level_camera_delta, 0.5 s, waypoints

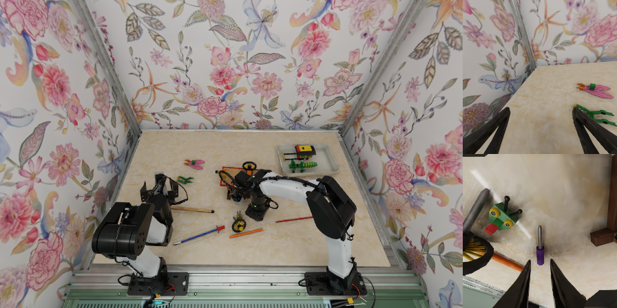R 116 853 375, 9 99 -6, 51 1 86, 26. L -294 760 480, -35 12 93, 92 22 32, 92. Camera 876, 0 77 64, 100 -1 0

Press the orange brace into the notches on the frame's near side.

R493461478502463506501 L500500500
